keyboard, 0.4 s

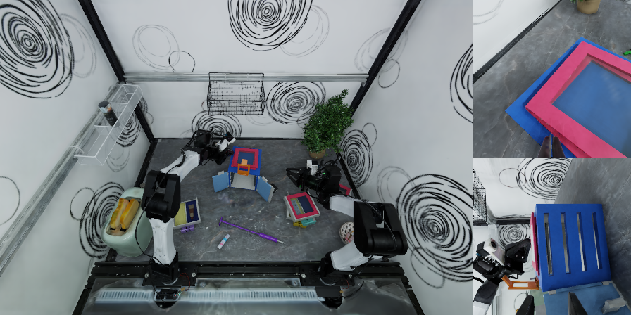R 248 732 518, -75 22 62, 19 97 -12, 30. L -23 724 628, 69 58 44, 53 0 -85, 0. Camera 888, 0 77 64, 100 -1 0

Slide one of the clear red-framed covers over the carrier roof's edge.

R> a32 f23 w29 k1 q2 j5
